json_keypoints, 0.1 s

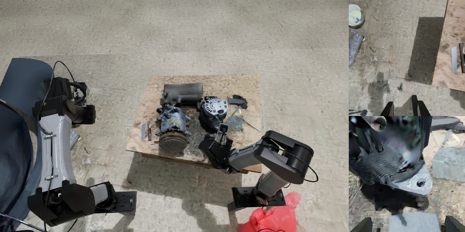R 276 -170 35, 86 -18 -48, -24 -97 -6, 80. L 279 364 248, 45 0 -89, -1 -100 0, 26. Camera -122 48 901, 51 -2 -86, -4 -100 0
{"right": {"points": [172.8, -148.9, 92.9, 287.4, -121.5, 38.0, 263.7, -218.6, 31.5]}, "left": {"points": [225.3, 363.8, 355.8, 278.8, 340.5, 248.5, 279.1, 386.5, 248.5]}}

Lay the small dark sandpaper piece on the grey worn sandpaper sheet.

{"right": {"points": [172.4, -147.9, 82.6, 284.2, -119.6, 22.5, 261.1, -216.8, 17.1]}, "left": {"points": [225.3, 363.6, 356.0, 278.9, 340.3, 248.7, 279.2, 386.4, 248.7]}}
